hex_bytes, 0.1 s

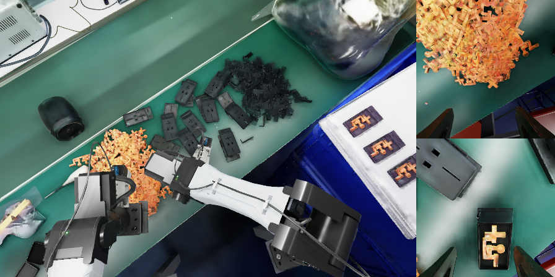R -34 751 99, 4 98 18, 96 1 -27, 68. L -193 665 5, 0 99 15, 100 -1 4, 73. Camera 779, 0 96 28, 100 0 0

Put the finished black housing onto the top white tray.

7FB800825800800800433800800800800800800329
